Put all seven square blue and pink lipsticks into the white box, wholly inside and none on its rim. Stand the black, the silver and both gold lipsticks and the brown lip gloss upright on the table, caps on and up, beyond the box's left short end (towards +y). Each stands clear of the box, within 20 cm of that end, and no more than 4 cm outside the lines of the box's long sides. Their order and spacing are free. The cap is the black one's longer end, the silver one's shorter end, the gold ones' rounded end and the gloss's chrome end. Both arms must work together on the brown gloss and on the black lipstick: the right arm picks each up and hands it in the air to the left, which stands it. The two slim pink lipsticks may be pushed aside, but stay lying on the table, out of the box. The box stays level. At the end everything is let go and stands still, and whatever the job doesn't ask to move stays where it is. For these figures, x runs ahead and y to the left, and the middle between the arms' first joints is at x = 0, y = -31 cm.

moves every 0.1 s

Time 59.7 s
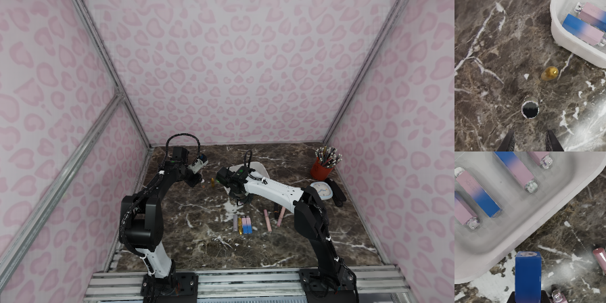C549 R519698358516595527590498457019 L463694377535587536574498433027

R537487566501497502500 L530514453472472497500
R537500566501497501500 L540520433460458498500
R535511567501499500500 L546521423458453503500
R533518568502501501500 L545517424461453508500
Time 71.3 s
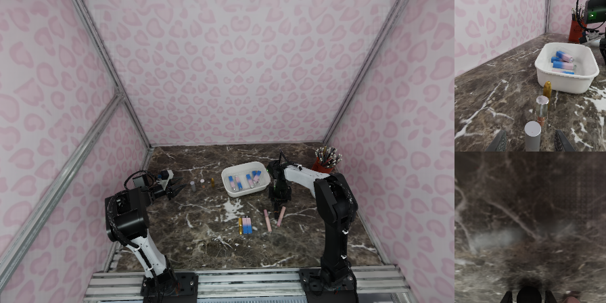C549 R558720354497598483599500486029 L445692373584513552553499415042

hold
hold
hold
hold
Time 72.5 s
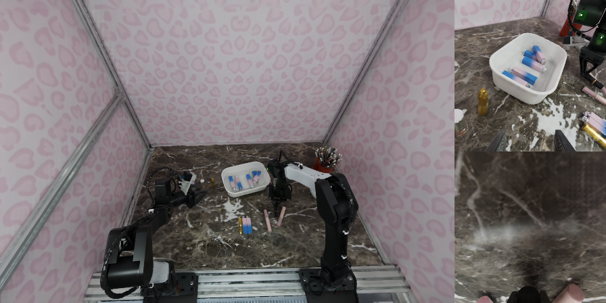C549 R556716354492598481599505489019 L474686356579532553561468428042

R439439502518464541495 L552488475483476484500
R429439504524458546505 L558488468487483483500
R427445503527456546500 L554492469490488484500
R430450501529457544500 L548496474491490485500
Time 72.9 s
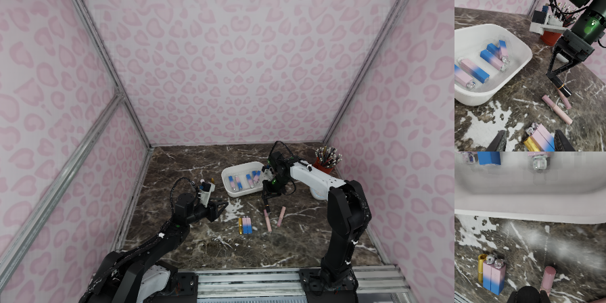C549 R539700355459591490587542526019 L497684340581529551558451435042

R434452498531458542500 L533499497493488489500
R436450497533459542500 L523500515496487491500
R438448497535460541500 L509499524499487494500
R440448497536462541500 L502492522502489495500
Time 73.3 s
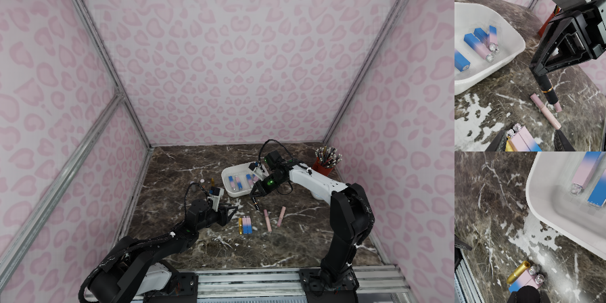C549 R523691353434574489553557563019 L505688339580531552559443443042

R448456494531468534500 L500483516505492494500
R455464492526473528500 L500485512505494495500
R463468493522478524500 L500488510504495496500
R468471495520481522500 L500490509503495497500
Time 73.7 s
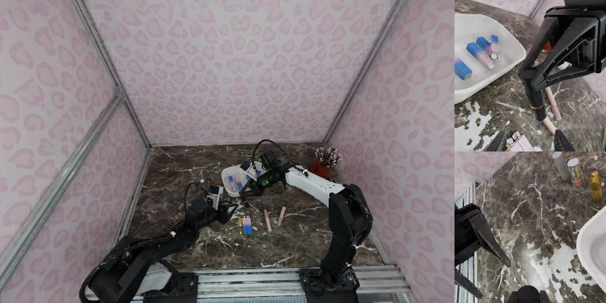C549 R511684351421559485523552582019 L505686341579527555560443443042

R477477499515486517500 L500492508503496498500
R484483500511490513500 L500495506502498498500
R488487500508493509500 L500499503
R490488500507495508500
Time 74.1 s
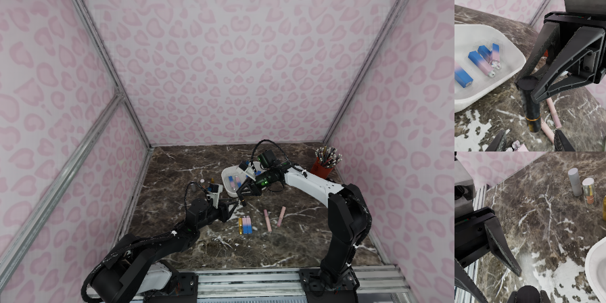C549 R509681351418555483514548586019 L505684342578524558560443444042

R490489501507495507500
R491489500506495507500
R492491500505496505500 L499502499
R494493500504498504500 L499502499
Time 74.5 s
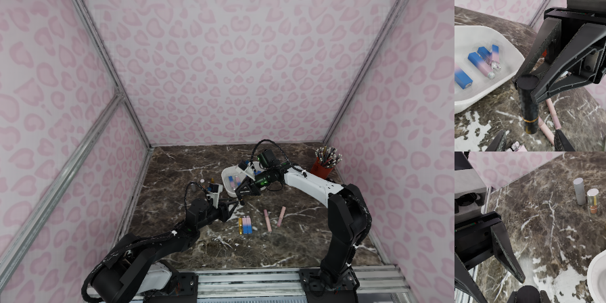C549 R507679351416551482509545589019 L505684343578524558560443443042

R497496501502499502500 L499502499
R499498501 L500502498
L500502499
L499502499
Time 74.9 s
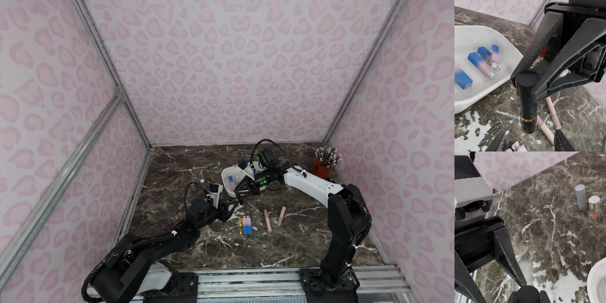C549 R506678351415550482507544590019 L505684343578524558560443443042

L499502499
L500502499
L499502499
L500502499
R501502499 L500502499
R501502499 L500502499
R501502500
R501502500
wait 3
L505502504
L511504508
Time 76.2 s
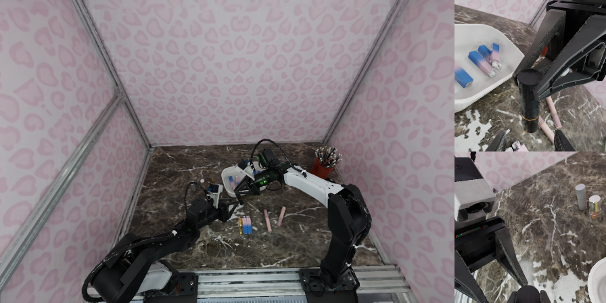C549 R506678351415550482507544589019 L505685343578526557560443444042

L515504512
L518497515
L517489516505499497500
L515488515505498497500
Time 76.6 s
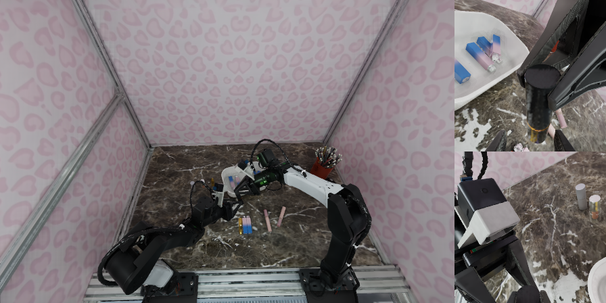C549 R506678351415550482507544589019 L509689345578529556561443445042

L513489512504498497500
L510489511504499497500
L507489509504499497500
L505489508504499497500
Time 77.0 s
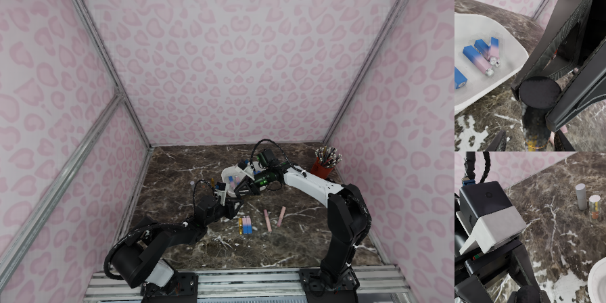C549 R506678351415550482507544589019 L511689347578528556561443445042

L504489507504499497500
L504490506503499497500
L504490506503499498500
L504491506503499498500
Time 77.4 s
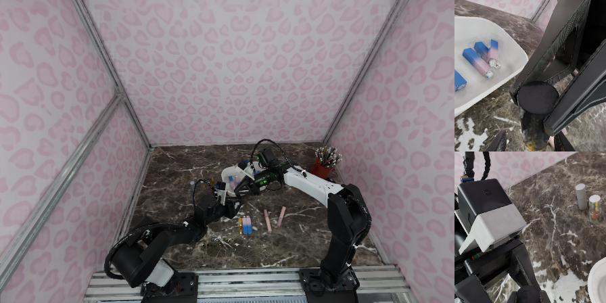C549 R506678351415550482507544589019 L512688347578527557561443445042

L504492505503499498500
L503495503
L501498501
hold
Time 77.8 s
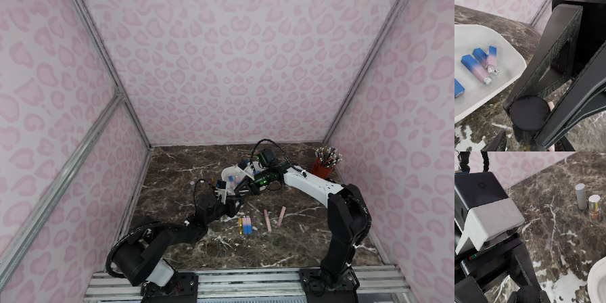C549 R506678351415550482507544589019 L512687348577525558560443444042

hold
hold
L500500500499500500495
L500500500499500500495
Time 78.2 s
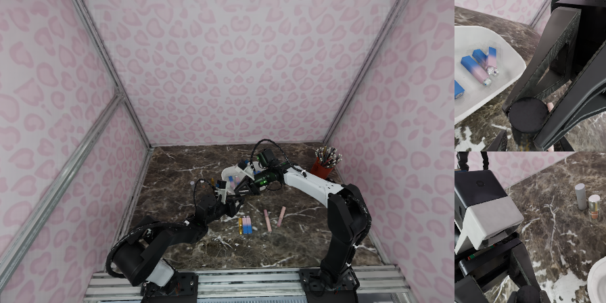C549 R506678351415550482508544589019 L512686348578524558560443444039

L500501499499500500490
L500502499499500501490
L500502499499500501490
L500502499500500501490
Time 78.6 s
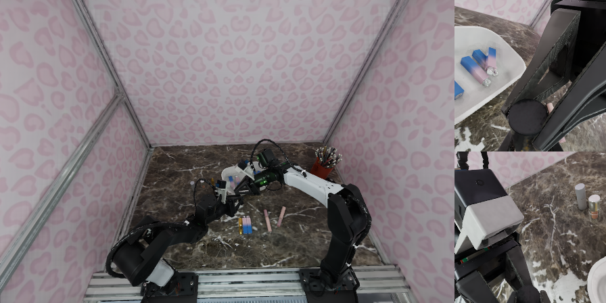C549 R506678351415550482508544589019 L513686348577524558560443444024

L500501499500500501490
L500501499500500500490
L500501499500501500490
L500501499500501500495
